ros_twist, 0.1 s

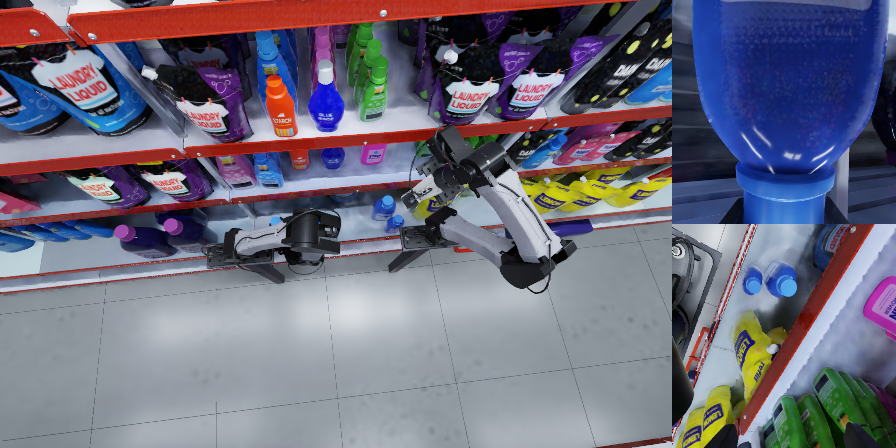R 105 -261 521, 27 7 -96, 83 48 27, 65. L 124 211 221, 80 38 -47, -44 90 -4, 41. Camera -215 23 1288, 28 -2 -96, -9 -100 0

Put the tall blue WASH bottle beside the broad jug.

right_twist: {linear: {x: 0.000, y: 0.000, z: 0.000}, angular: {x: 0.00, y: 0.00, z: 0.00}}
right_gripper: {position: 0.065}
left_twist: {linear: {x: 0.000, y: 0.000, z: 0.000}, angular: {x: 0.00, y: 0.00, z: 0.00}}
left_gripper: {position: 0.000}
